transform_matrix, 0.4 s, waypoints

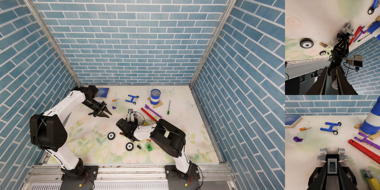R 345 16 51, 87 1 -49, 1 -100 0, 25. L 304 157 159, -16 -63 -76, 66 -64 39, 21. Camera -53 -58 801, 64 -1 -77, -1 -100 1
right matrix: 0.495 0.014 0.869 0.345 0.004 -1.000 0.013 0.016 0.869 -0.003 -0.495 0.051; gripper: 0.025
left matrix: 0.739 0.655 -0.156 0.304 0.440 -0.645 -0.625 0.157 -0.510 0.394 -0.765 0.159; gripper: 0.021

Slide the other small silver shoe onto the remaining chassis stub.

right matrix: 0.499 0.010 0.866 0.344 0.004 -1.000 0.009 0.015 0.867 -0.001 -0.499 0.042; gripper: 0.000
left matrix: 0.741 0.653 -0.158 0.304 0.437 -0.647 -0.625 0.157 -0.510 0.395 -0.764 0.160
